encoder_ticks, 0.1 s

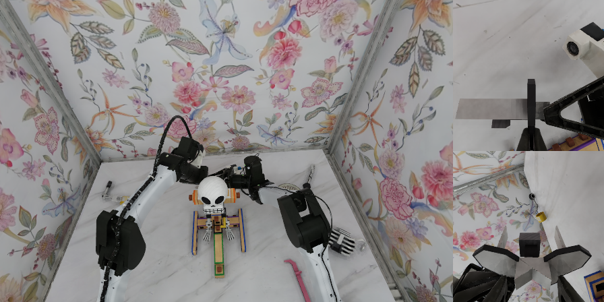R joints 18 137 93 25 -59 92, 510 13 106, 20 96 -18, -36 -10 -93, 46. L joints -25 133 127 -54 8 -12, 506 46 134, 39 -33 -86, -31 -93 21, 6. Camera -60 -28 866, 70 -3 -72, -6 -100 -2
2254,3611,3103,2336,1382,3100,46,1766,3560,3492,1428,2136,1914,6

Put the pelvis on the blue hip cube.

2261,3621,3112,2349,1393,3108,46,1765,3565,3491,1435,2140,1915,0
